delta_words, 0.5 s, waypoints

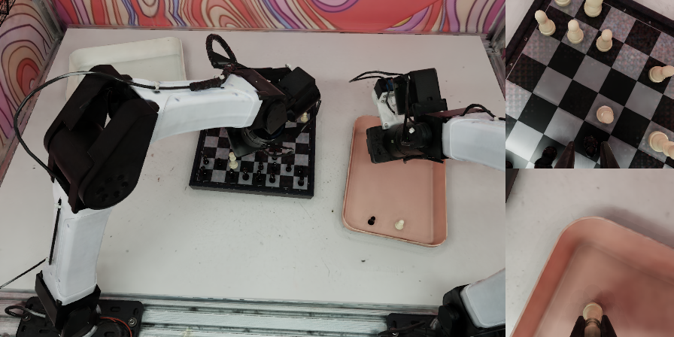R 244 658 466, -10 85 52, 98 0 19, 12. L -16 657 484, -18 86 47, 93 -1 37, 18. Camera 708, -1 85 53, 100 1 0

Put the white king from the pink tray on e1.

R left 41 up 57 away 18 tipaway 1 ccw 1 close 12 L left 17 up 71 near 3 tipaway 9 cw 19 tipright 1 close 1
